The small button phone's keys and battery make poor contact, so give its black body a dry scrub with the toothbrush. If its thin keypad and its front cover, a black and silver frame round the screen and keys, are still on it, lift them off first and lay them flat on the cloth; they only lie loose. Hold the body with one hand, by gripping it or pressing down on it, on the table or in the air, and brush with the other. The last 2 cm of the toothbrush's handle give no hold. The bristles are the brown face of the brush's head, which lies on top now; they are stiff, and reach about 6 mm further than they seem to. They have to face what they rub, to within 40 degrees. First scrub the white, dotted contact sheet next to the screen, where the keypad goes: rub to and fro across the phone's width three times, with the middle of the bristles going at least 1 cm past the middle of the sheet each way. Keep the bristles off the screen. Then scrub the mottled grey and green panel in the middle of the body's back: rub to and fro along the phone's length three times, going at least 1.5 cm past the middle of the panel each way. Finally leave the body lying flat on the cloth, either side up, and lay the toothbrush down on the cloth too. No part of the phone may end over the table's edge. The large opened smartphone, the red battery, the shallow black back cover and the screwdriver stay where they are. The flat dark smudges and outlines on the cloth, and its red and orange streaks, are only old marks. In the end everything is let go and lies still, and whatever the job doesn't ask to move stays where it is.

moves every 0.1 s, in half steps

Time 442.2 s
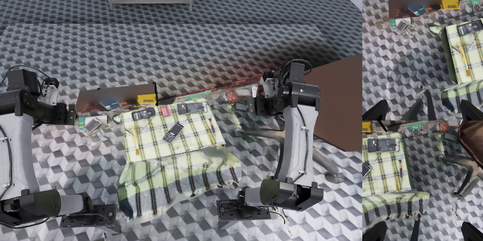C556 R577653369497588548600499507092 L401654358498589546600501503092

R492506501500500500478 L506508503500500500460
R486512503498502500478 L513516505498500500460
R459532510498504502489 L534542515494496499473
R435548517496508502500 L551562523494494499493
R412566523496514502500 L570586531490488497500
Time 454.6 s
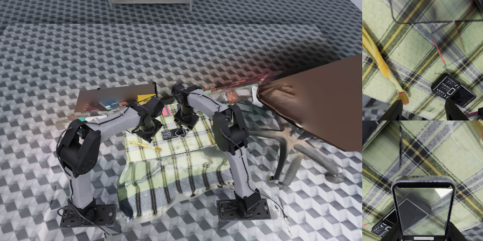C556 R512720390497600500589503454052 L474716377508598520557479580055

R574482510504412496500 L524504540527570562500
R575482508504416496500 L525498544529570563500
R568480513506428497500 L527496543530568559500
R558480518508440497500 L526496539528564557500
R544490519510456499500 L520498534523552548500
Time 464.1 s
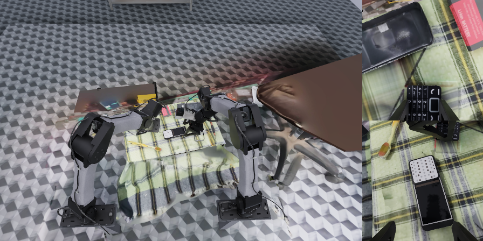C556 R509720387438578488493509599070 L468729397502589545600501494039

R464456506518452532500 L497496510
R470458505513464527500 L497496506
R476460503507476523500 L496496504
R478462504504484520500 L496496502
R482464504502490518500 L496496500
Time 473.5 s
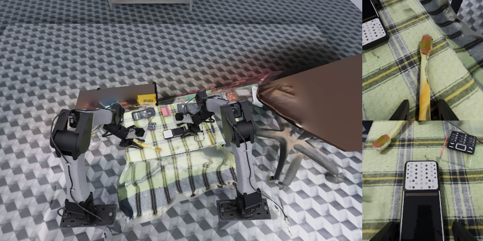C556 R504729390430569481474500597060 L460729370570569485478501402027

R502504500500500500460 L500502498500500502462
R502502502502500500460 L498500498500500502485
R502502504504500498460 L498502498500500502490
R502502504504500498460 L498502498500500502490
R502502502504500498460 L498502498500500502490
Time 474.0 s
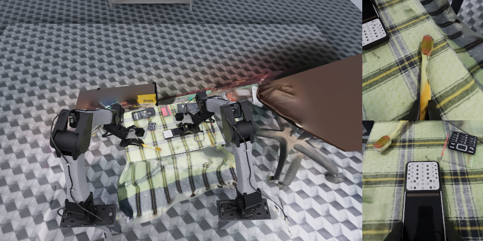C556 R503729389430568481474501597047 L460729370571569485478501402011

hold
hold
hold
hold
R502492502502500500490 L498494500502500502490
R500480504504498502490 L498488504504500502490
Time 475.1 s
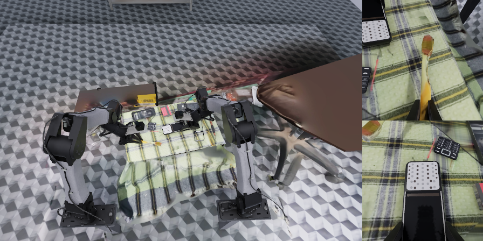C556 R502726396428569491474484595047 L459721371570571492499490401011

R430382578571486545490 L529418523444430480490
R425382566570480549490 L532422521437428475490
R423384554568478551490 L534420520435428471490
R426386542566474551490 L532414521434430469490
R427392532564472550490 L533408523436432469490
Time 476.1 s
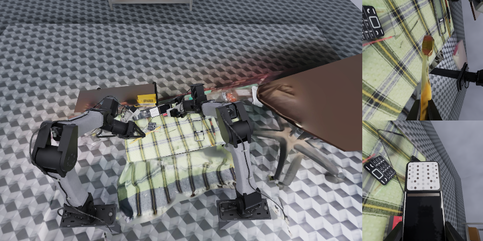C556 R484712414407535515479420556047 L464707371581558501557420480011

R450402481565464541490 L520402518430444463490
R454404469565464539490 L518402518432448463490
R460408462562462538490 L514404519434450465490
R465416455560462534490 L510406521440456464490
R471422451558464532490 L506408521444458466490
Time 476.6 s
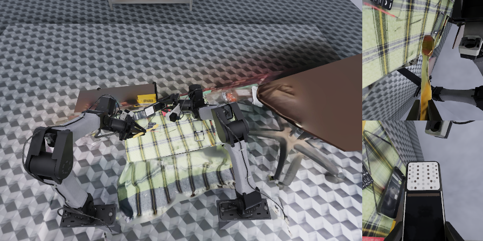C556 R478705412402515510488404526047 L465699371586550505544419539011

R476430448551466527490 L500412522454464467490
R478438448545470523490 L498414520463470470490
R483446454536472518490 L498420518477480474490
R485454457530476515490 L500426516489486477490
R488458465521480512490 L502434516500494480490
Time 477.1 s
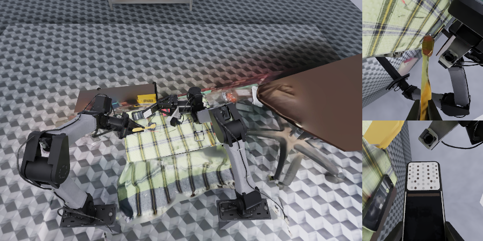C556 R476702408400505502495400507047 L464694372589545509527433569011

R491462469515482510490 L501440514508498483490
R491464473513484509490 L503442514514502484490
R491466475509486507490 L503444514519502486490
R491468477507486505490 L503444514521504486490
R491468477507486505490 L503444514523504486490
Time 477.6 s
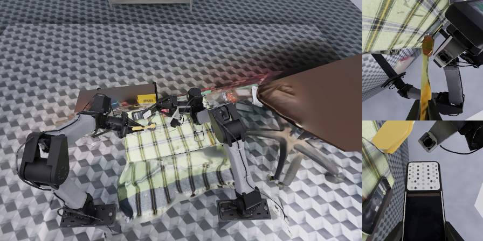C556 R475701406400503500497400503047 L464692372590543510524434571011

R494470481504488504490 L503452512519504488490
R497472488504492504490 L503464510515504492490
R500474496 L503480508510502495490
R500476500 L501488508506502497490
R500476504 L501490508
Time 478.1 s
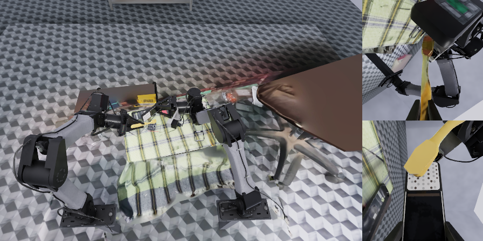C556 R475700404400502495498400502047 L465688373592538511521428566011

R500478504 L499494506
R500478504 L500498504
R500480504
R500480504 L500504500
R500486504 L500504500
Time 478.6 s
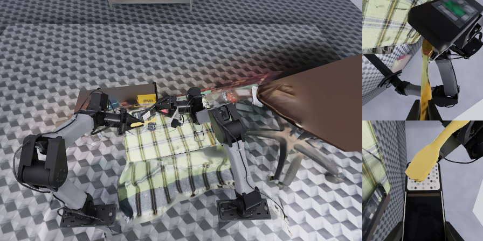C556 R475698404400502495498400501047 L465687374592537512521427565011

R500492504 L500504500
R498498504 L500504500
R498500504 L500506498
R500500504 L500506498
R500502504 L500506498
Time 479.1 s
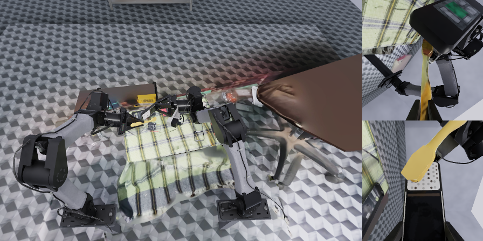C556 R475697404400501495499400500047 L465686374592537512522426564011

R500504502 L500506498
R500504502 L500506498
R500504502 L500506498
R500504502 L500506498
R500504502 L500506500
L500506500
L492498503498496500490
L487492507498494498490
L479486510498492496490
L477480511498492496490
L483478508498494496490
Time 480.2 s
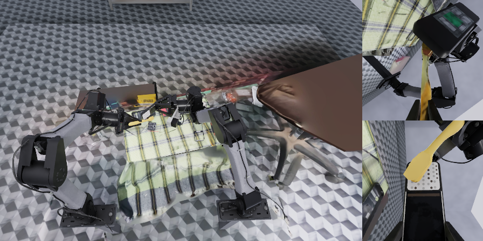C556 R475697404400501495499400500047 L462686375592537515519427566011

L490476505499496494490
L496478500
L500480498
L500482498
L500480498
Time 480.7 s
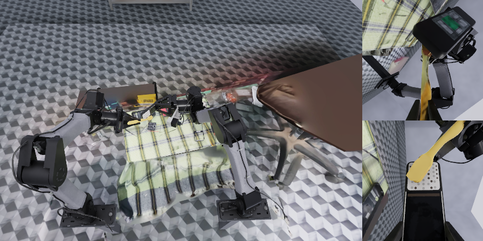C556 R475697404400501495499400500047 L461686376592537515518428567011

L500482498
L500482498
L500484500
L500490500
hold
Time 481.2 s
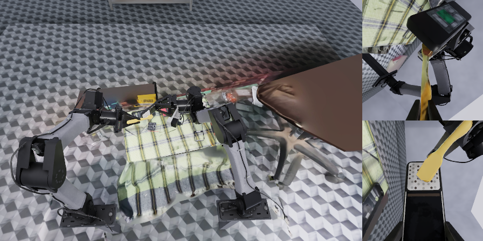C556 R475697404400501495499400500047 L461683375592535515516427567011

hold
hold
hold
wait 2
L492496503500498502490
L483490506504494502490
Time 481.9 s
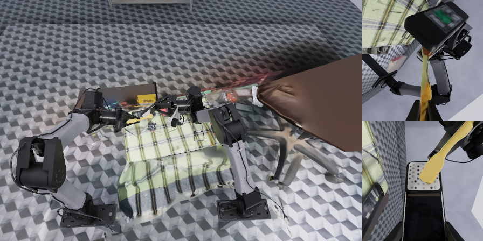C556 R475697404400501495499400500047 L461683376592535516516427566011

L479484506504494502490
L478482504506494501490
L487502505500496502490
R500504498 L491520509494496503490
R500504496 L491556513482496504490
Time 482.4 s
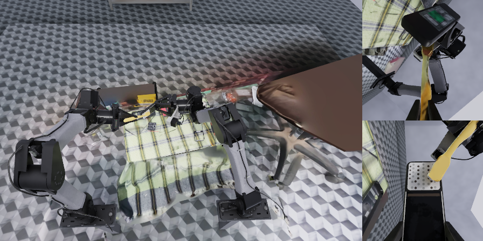C556 R475697405400501496499400500047 L458681377592533519514425565011

R502504496 L492586517472496505490
R502504496 L492596517468496505490
R502502496 L492590515472496505490
R502502496 L493542509488496505490
R500502496 L492506505501496506490
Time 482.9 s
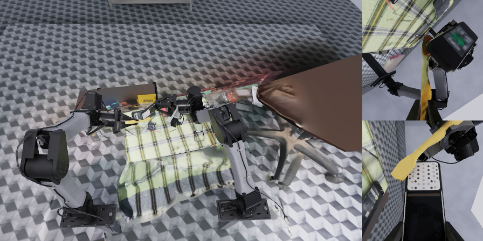C556 R475697405400501496499400500047 L458690378592535515513433573011

R500502498 L494470499513498505490
L495438494523496506490
R500502498 L493430493527496505490
R502504496 L493440495525496505490
R500504498 L492494505507496505490
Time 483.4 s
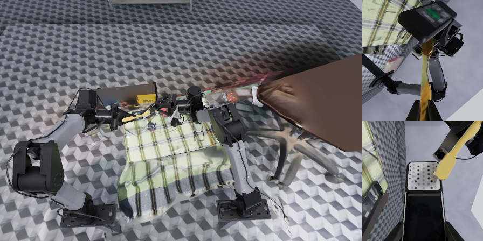C556 R474697404400501495499400500047 L458679376593532519513424564011

L494538515493496507490
L492576521479496506490
L493606525469496507490
L490606523469496507490
L490586519477496509490
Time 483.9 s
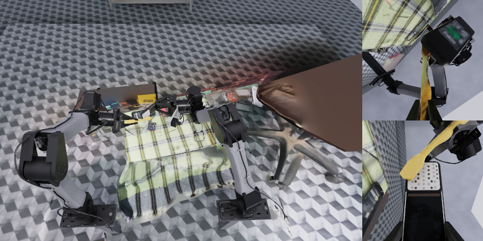C556 R475697404400501495499400500047 L458689378593534515512433573011

L491538513493496509490
L493504509505496508490
L492468503517496506490
L492436499527496507490
L492430497529496507490
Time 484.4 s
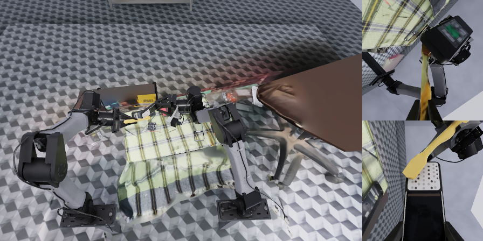C556 R474697404400501496499400500047 L457685377593533517512430570011

L492442499527496507490
L491492507509496507490
L492532517495494507490
L492570523483494508490
L491602527473496509490
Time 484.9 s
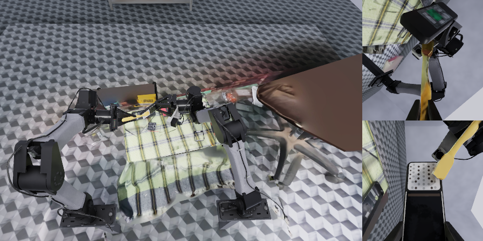C556 R474697404400501495499400500047 L457681377593532518512427567011

L491608525471494509490
L490592521475494509490
L489540513493494509490
L491508509503496508490
L490472505515494508490
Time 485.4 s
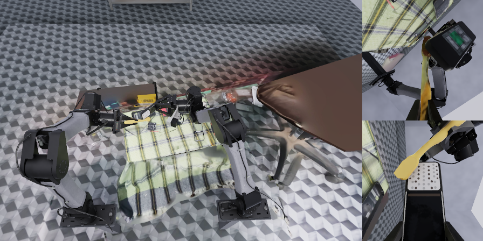C556 R474697404400501495499400500047 L457690378593534515512434574011

L490442499525494507490
L490434497529494507490
L490442499527494507490
L489496509509494507490
L488538517493494509490
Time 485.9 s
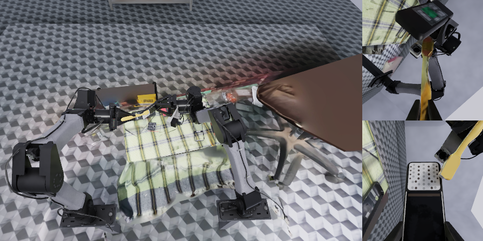C556 R474697404400501495499400500047 L457678376593531520511424564011

L488578523481494508490
L489608527471494509490
L493610525469496509490
L496592519475496511490
L513562505487502509490
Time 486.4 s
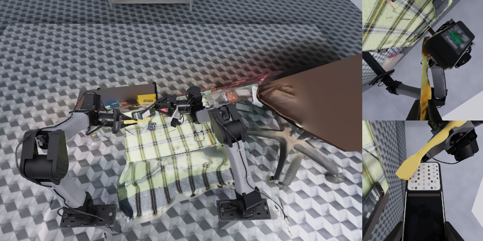C556 R474697404400501495499400501047 L457690378593534515512434574011

L529546493491508509490
L527538493493508509490
L520536496493506509490
L508534501495502509490
L504532504495500507490
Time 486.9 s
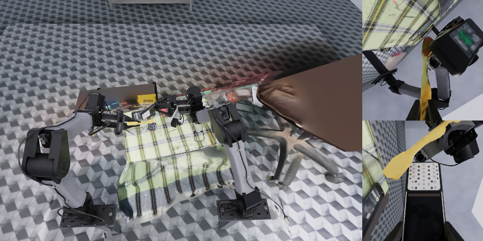C556 R474697404400501494499400501047 L460691377593535512515435574011

L504532504495500507490
L502532504495500507490
L502526504495500507490
L500516502
L502504500
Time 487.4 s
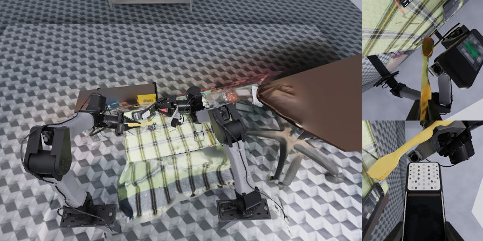C556 R474697404400501494499400501047 L460696378592538512516437576011

hold
hold
hold
hold
hold
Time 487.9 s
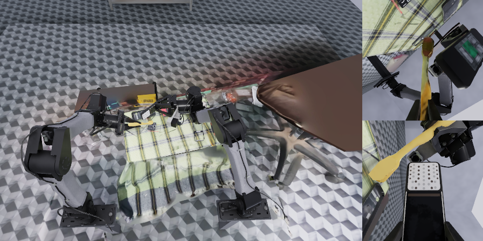C556 R474697404400501494499400501047 L460695378592538512517436575011

hold
hold
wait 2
R500498500498502500490 L510500495502504500490
L517502492502506500490
R499506514463512492490 L514514499528512513490
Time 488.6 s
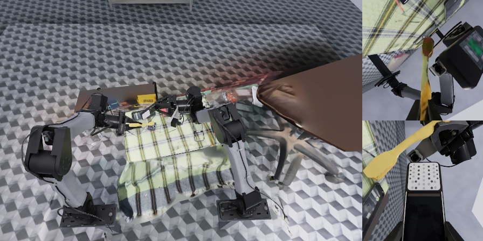C556 R474697404400501495498400502047 L462695377592539510519436575011

R497516525428522486490 L507526507553516525490
R495516529407530480490 L497534512568518533490
R495506525401532480490 L492536515574520536490
R496492517401534480490 L488534515578522538490
R497478508406534484490 L484534518581522540490
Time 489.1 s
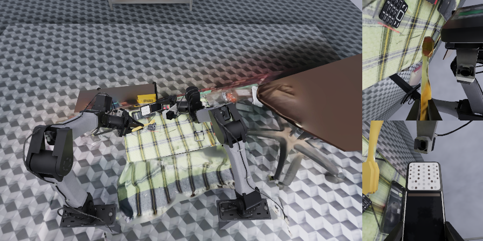C556 R475704410402515510493415553047 L462701378585551514540420545011

R500474500406536484490 L480530518583524543490
R504482496406536484490 L478524518585524545490
R509490487404538484490 L476516523587528547490
R512492483406540484490 L474508525587530547490
R515488474408544486490 L474506525588532549490
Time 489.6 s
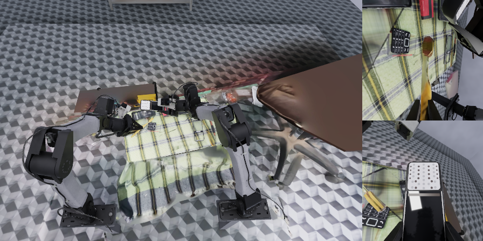C556 R476706411408535521504458590047 L459708380574563524565424501011

R519480468410546485490 L474506523588534551490
R517474456414546487490 L478504518586538553490
R519474448416546487490 L480498520584540555490
R516474440424542486490 L484490522582540552490
R515476436430540487490 L488486519578540548490
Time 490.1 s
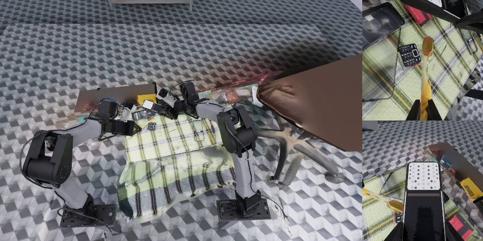C556 R479705405420555523530504595047 L457711381561571535577455456011

R511474436442532488490 L492482519569534541490
R508470441453528491490 L494478517562530536490
R505468449467520493490 L496476517551522527490
R502464460477514496490 L496474515542516520490
R501464470488508499490 L495476513532508513490
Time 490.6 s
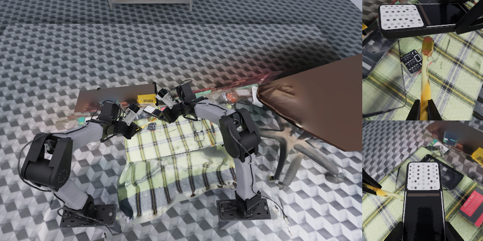C556 R481705397428566520546525585047 L457711382556572541573482434011

R499464476494504501490 L495476511525504507490
R498462482 L495478509521500504490
R496460482 L495478509518500502490
R494458485505496506490 L495478509516498500490
R494456485505494506490 L497478508516498500490
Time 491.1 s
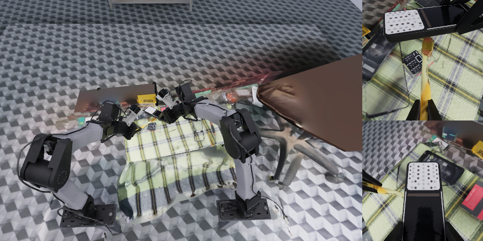C556 R481704396429567520549527583047 L457710382554572543572487431011

R495462487505496506490 L497480508514498499490
R495478490502496504490 L499484508510498499490
R495496492 L499494506
R497508494
R500508496
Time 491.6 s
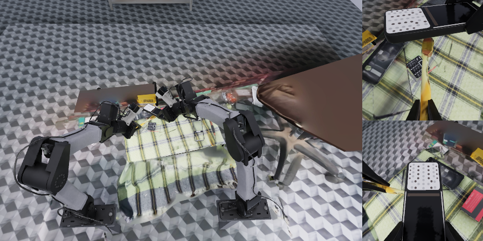C556 R481699395428566521548525584047 L457708384554569548572491431011

R498508496
R498506498
R500506498
R500508500
R500508500
